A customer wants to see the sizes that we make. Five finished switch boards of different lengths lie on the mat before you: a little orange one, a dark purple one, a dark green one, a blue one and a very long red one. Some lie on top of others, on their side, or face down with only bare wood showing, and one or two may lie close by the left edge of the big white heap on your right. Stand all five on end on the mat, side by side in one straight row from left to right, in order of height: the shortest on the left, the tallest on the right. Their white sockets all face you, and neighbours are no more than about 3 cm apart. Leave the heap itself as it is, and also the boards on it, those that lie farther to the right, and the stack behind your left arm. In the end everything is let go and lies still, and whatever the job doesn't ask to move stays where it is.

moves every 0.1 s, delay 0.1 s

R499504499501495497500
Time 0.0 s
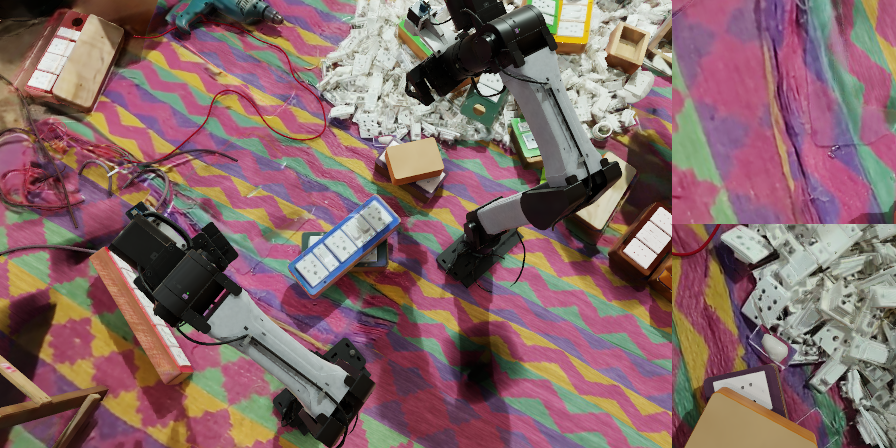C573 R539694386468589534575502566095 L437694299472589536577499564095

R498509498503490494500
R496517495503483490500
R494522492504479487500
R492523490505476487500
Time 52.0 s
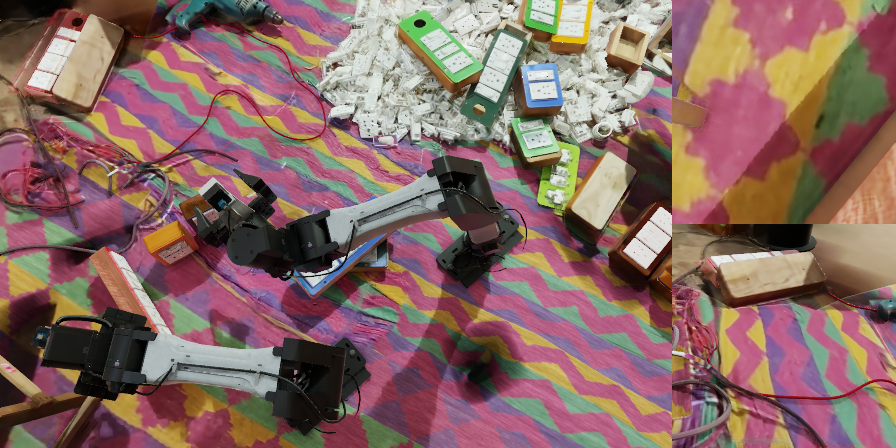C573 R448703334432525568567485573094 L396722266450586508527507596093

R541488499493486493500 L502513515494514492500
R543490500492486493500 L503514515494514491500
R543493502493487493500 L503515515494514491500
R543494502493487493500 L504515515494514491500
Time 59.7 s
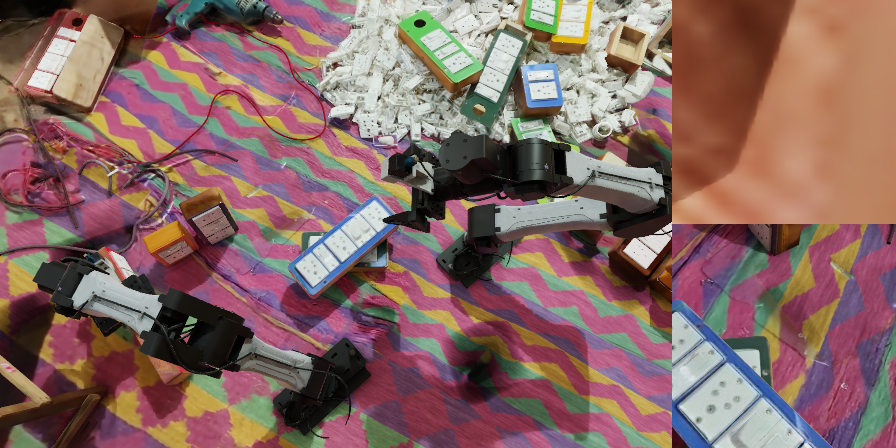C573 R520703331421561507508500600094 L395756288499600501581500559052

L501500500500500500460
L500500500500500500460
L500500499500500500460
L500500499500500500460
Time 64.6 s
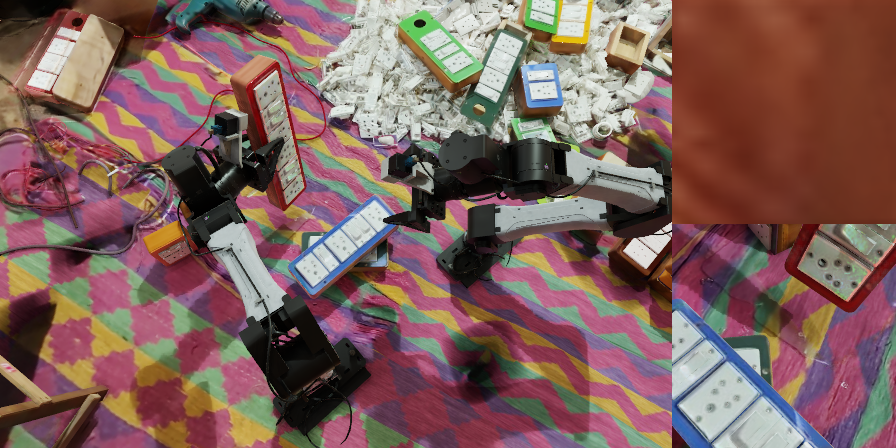C573 R520704331421561507508500600094 L470703362558519579581475446044

L536489510520520502490
L538492509520520502490
L534490506519518502490
L536496505519519502490
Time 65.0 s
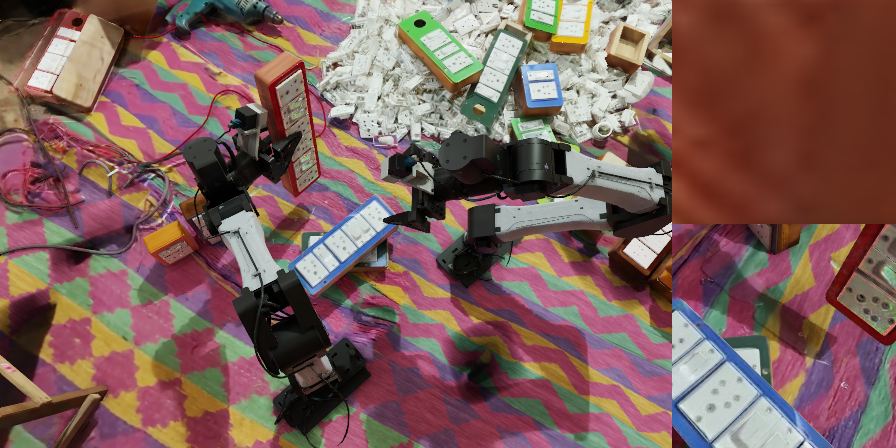C573 R520704331421561507508500600094 L479708368569512571572480434044

L535496504519518503490
L533495503519517503490
L530496501517516503490
L526494498516514503490
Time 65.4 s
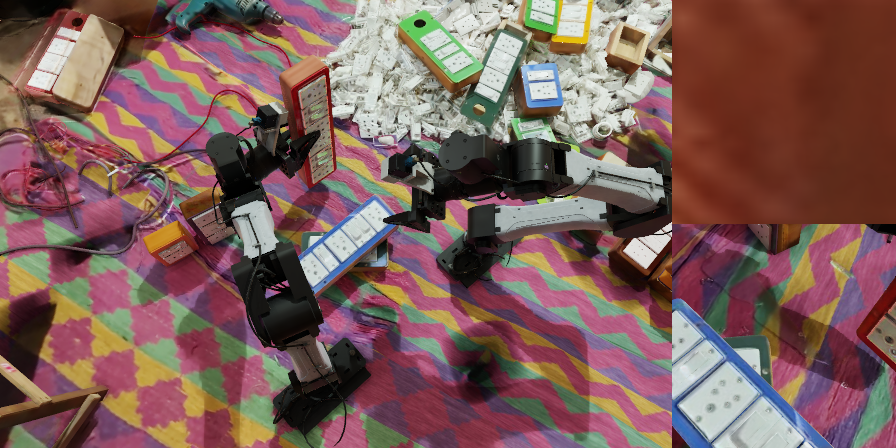C573 R520704331421561507508500600094 L488713372577506563563486424044

L521492496515512503490
L518491496513510503490
L516489495512509503490
L515489495511508503490
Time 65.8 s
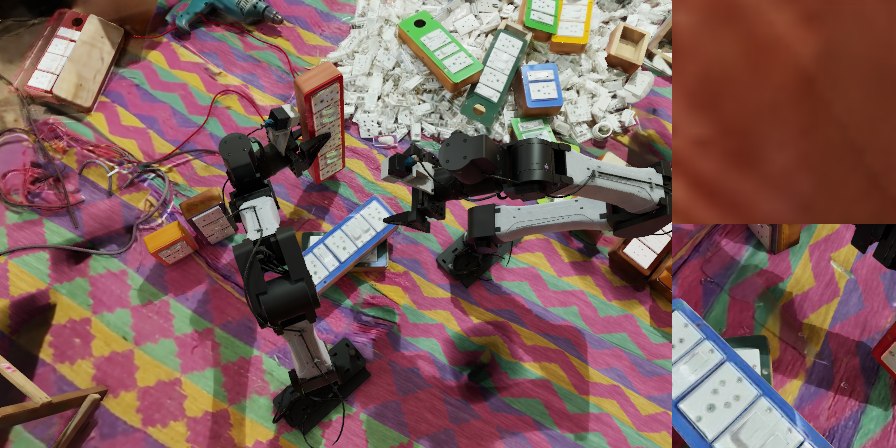C573 R520704331421561507508500600094 L492717373581503558558491419044

L513489496511508502490
L513490497510508502490
L512490497510507502490
L512487497510507502490
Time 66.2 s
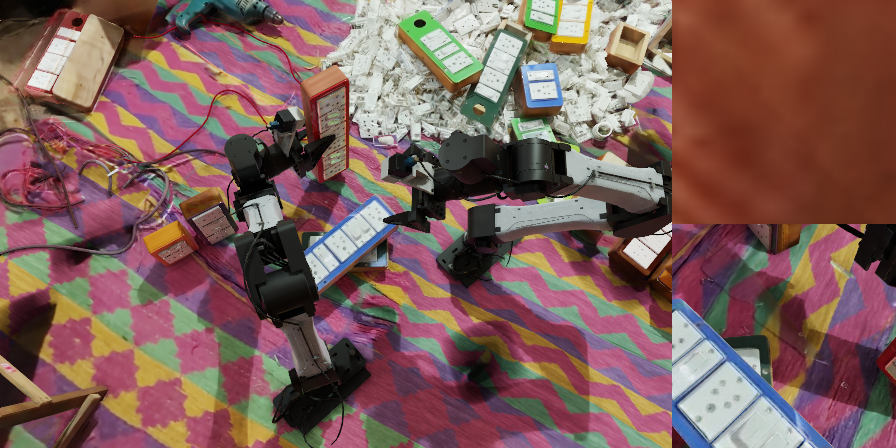C573 R520704331421561507508500600094 L494720374583502555555492417044

L510483496510506502490
L508481496510505502490
L506480496509504502490
L505481496509504502490
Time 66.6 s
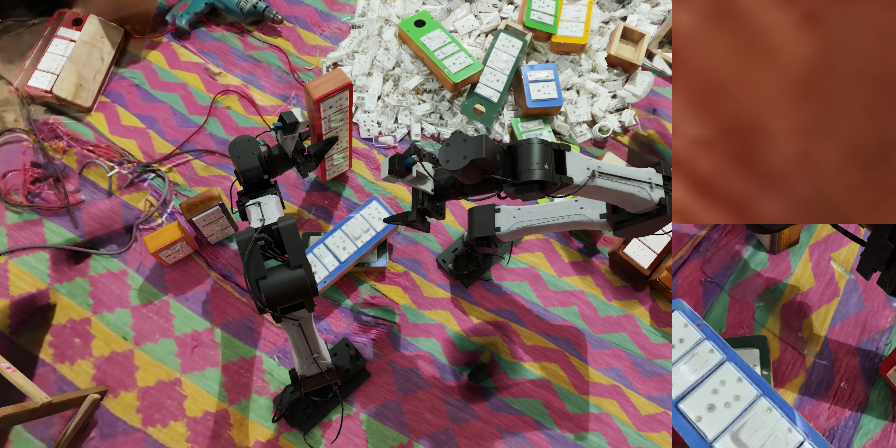C573 R520704331421561507508500600094 L495720374584501554554494416044

L505482496508504502490
L505482496508504502490
L505484497507503502490
L504485498506502502490
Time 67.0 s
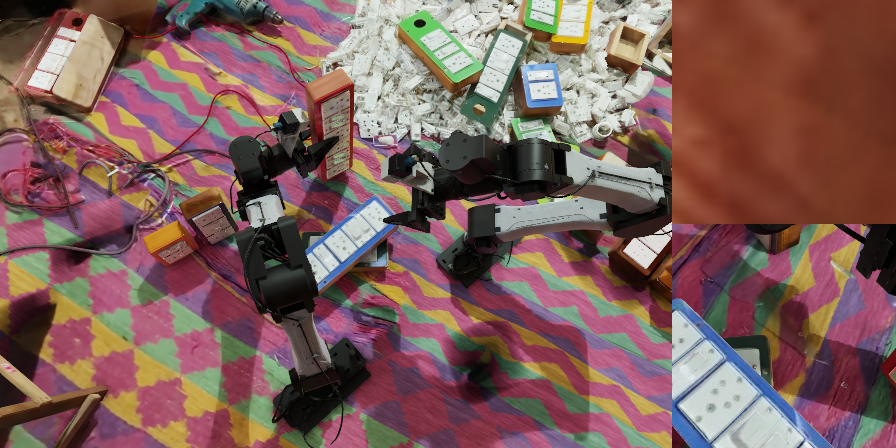C573 R520704331421561507508500600094 L496719373586500552552496414044

L502488499505501502490
L500490500504500501490
L499492500
L499494500
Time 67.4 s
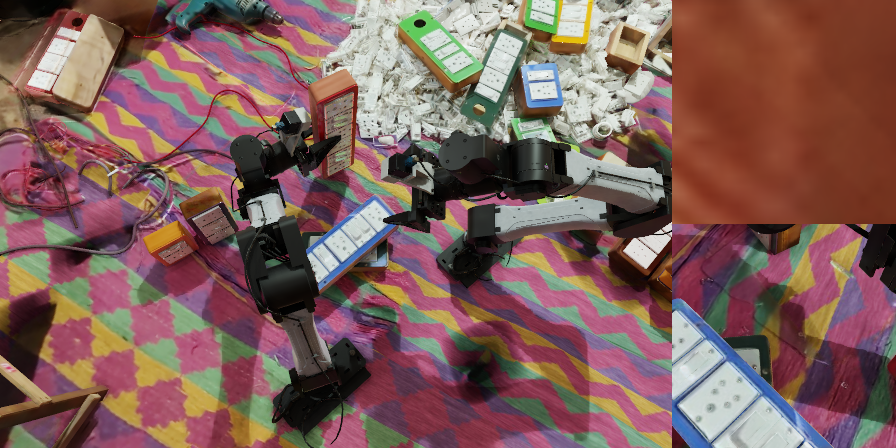C573 R520704331421561507508500600094 L497717373586499550550500414044

L499496500
L499496500
L499497500
L499497500
L499497500
L499497500
L499497500
L499498500
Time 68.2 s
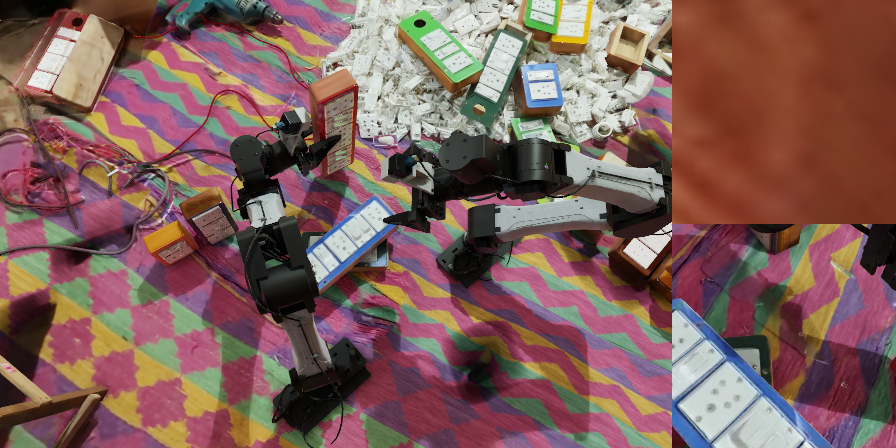C573 R520704331421561507508500600094 L497716373586499550550501414044

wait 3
L501504501
L503506501
L502506501
L503509501
L504512502
L504513502499500501490
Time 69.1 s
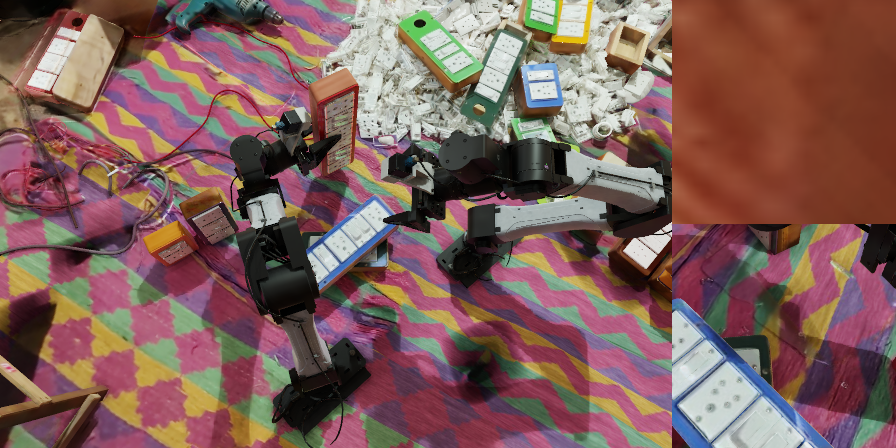C573 R520704331421561507508500600094 L497715373586498550550502414044

L505517502
L505520503
L504523503
L504526503496499500490
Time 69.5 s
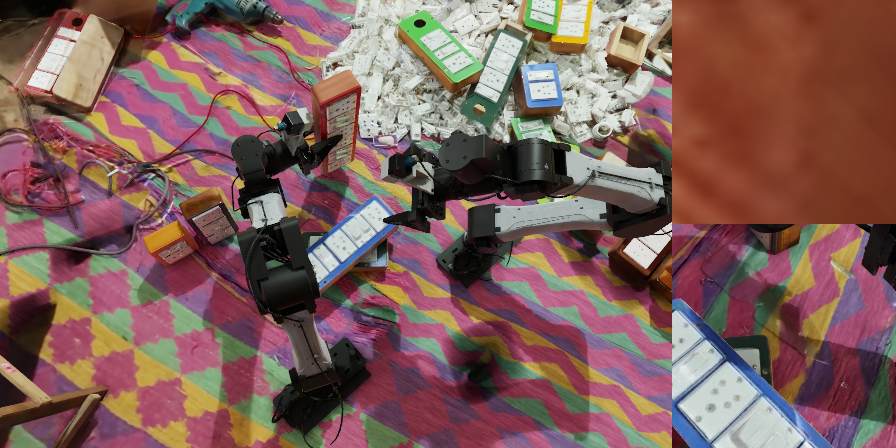C573 R520704331421561507508500600094 L498715373587498550550504413044

L503527503496499500490
L503530503496499499490
L502533503495499499490
L502536503495499499490
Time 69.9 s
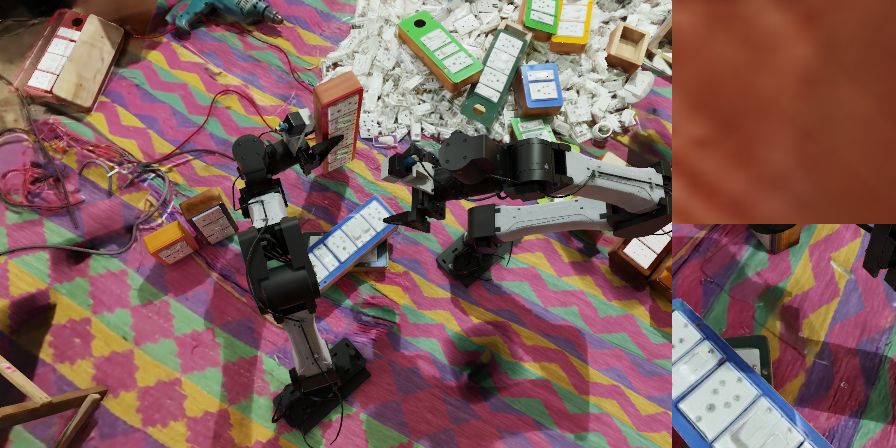C573 R520704331421561507508500600094 L498715373587498549549506413044

L502537503494499499490
L502537503494499499490
L502537502495499499490
L502537502495499499490
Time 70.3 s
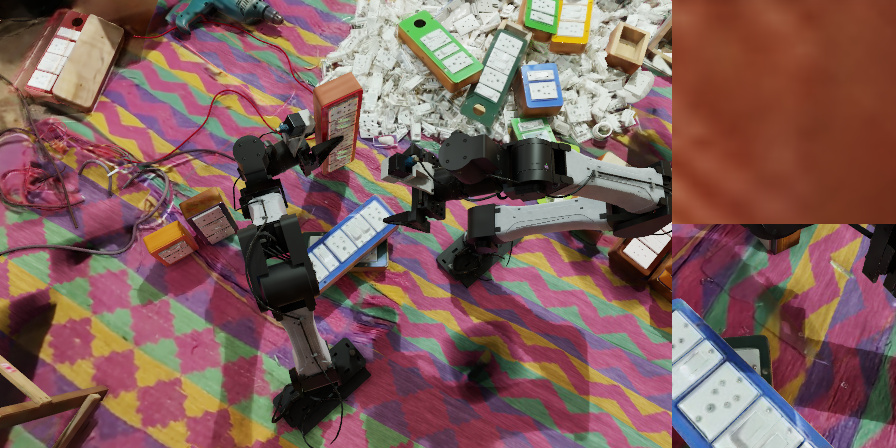C573 R520704331421561507508500600094 L498717373587498549549505413044

L502535502495499499490
L503532501495499499490
L503530501495499499490
L503530501495499499490
